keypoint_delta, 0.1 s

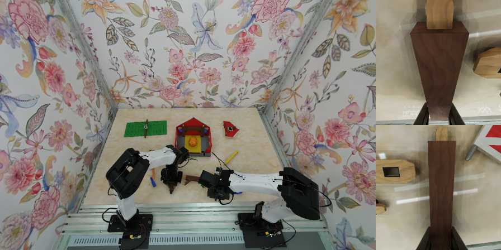R 155 854 258, 3 99 14, 99 -1 -15, 20. L -77 854 296, -4 96 -29, 99 0 -14, 20. Camera 872, 1 76 65, 100 -1 0

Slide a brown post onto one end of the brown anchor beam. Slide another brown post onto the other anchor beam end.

R498503501520498504481498510 L502498502482501506521501500
